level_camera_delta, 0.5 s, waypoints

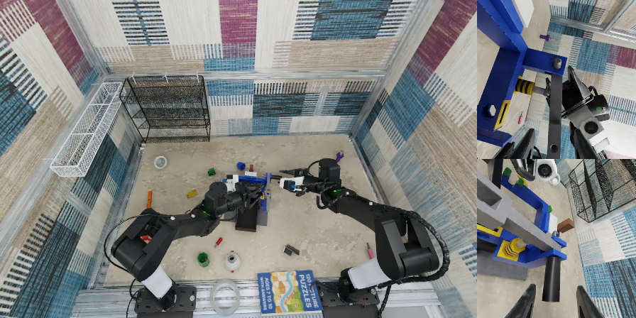R 155 746 492, -81 34 48, 12 -71 70, 39. L 64 735 429, 87 15 46, 6 -97 22, 37. Camera 915, -2 79 62, 100 2 0

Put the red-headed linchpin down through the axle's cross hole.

R517494485500499501500 L500501501500499500501
